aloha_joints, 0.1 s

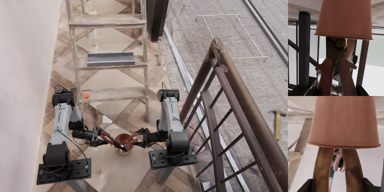R joints -6 189 61 52 -71 102, 221 -92 151, 17 93 -32, -99 17 -4, 62. L joints -1 185 86 -25 71 -61, 233 69 170, -19 -94 -27, 98 -17 -10, 51. Camera -255 4 1310, 55 -14 -82, -14 -99 7
[-0.009, 3.221, 1.498, -0.439, 1.237, -1.062, 0.55, -0.098, 3.304, 1.064, 0.907, -1.239, 1.783, 0.67]

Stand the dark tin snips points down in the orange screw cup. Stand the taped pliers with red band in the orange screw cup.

[-0.009, 3.221, 1.498, -0.439, 1.237, -1.062, 0.20, -0.098, 3.304, 1.064, 0.907, -1.239, 1.783, 0.31]
